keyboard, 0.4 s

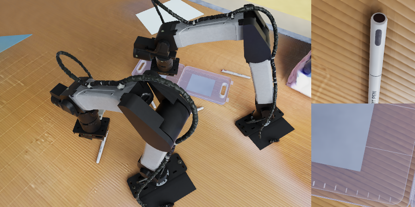R 39 625 593, 7 91 42, 98 1 -18, 36. L -203 653 314, -5 100 -2, 99 5 -11, 36. Camera 720, 0 82 57, 100 0 0

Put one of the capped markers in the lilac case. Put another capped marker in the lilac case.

R> a47 s30 k5 q8 L> f1 s1
